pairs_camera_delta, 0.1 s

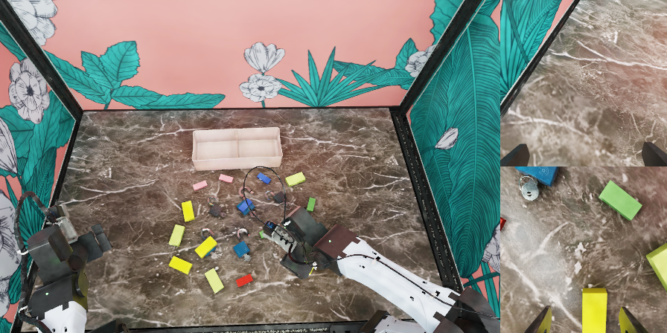R 112 237 850, -23 34 91, 55 -73 41, 55. L -420 173 799, -33 -25 91, 90 -37 22, 91. Camera 920, 0 -49 -87

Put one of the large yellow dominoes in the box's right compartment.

R: position x=+18 y=+0 z=+2 rotation rx=+0.4 ry=-1.5 rz=-1.7 grip=-1 | L: position x=+0 y=+0 z=+0 rotation rx=-0.1 ry=+0.0 rz=+0.0
